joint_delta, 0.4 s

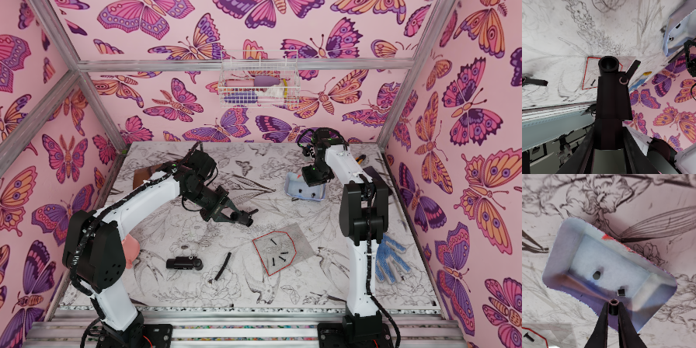R joints 7 130 114 -62 -6 -10, 487 -236 68, 18 12 -98, 29 -95 -6, 10. L joints -27 104 86 -57 43 -70, 297 31 162, -14 -70 -70, 65 -60 47, 30. Camera -116 -51 884, 62 0 -78, 0 -100 -1

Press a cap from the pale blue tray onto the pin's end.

R526392407474391474490 L500489497514510505470
